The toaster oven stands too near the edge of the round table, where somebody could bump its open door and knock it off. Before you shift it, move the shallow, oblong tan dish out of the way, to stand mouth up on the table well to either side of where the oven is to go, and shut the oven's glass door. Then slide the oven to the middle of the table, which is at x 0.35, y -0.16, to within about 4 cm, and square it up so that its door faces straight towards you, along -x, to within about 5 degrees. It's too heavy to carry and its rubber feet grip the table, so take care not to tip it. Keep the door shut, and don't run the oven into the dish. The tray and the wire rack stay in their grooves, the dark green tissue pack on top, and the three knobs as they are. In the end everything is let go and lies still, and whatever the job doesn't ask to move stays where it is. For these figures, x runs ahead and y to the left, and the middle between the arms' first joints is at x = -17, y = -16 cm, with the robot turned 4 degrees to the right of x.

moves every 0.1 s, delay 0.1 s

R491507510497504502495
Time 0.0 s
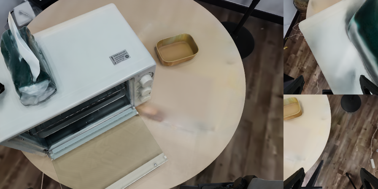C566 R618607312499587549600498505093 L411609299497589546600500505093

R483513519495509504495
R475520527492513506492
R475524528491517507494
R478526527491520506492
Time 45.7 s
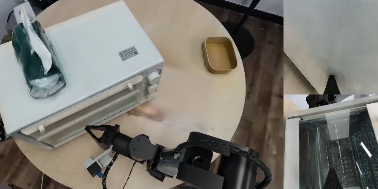C566 R463651287408498539508401514000 L414662297584516552533409475000

L500500500500500500500
L497500493
L500499494
L501499495
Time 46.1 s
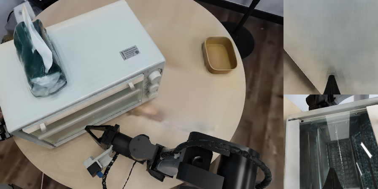C566 R463651287408498539508401514000 L414662298584516552534410474000

L502500497
L503500498
L503501498
L502501498
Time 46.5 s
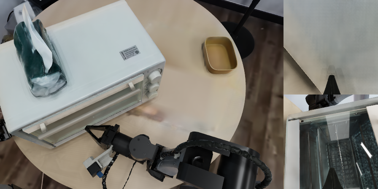C566 R463651287408498539508401514000 L414662297584516551534410474000

L506500501500501500500
L509499505501501501500
L516490508499501497500
L521482511497499492500
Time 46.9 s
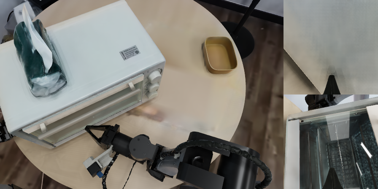C566 R463651287408498539508401514000 L415662297585516550532409475000

L500500500500500500500
L500500500
hold
hold
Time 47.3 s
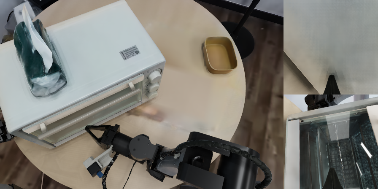C566 R463651287408498539508401514000 L416662296585516550532408475000

L502499504503499502500
L503499508505498503500
L509497508503500501500
L516495508502502499500
L524493507500504497500
L533490506498506494500
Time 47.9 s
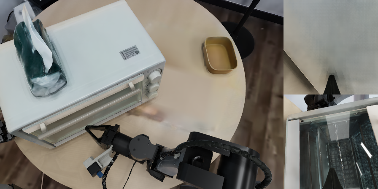C566 R463651287408498539508401514000 L416663297585516551532408475000

L538490508498507493500
L543489510498508493500
L547489515500509493500
L551489519501510493500
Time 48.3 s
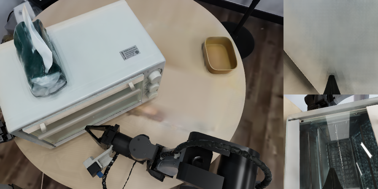C566 R463651287408498539508401514000 L416663297585516551532408475000

L556490522502511492500
L559491524502511491500
L500500500500500500500
L500500500500500500500
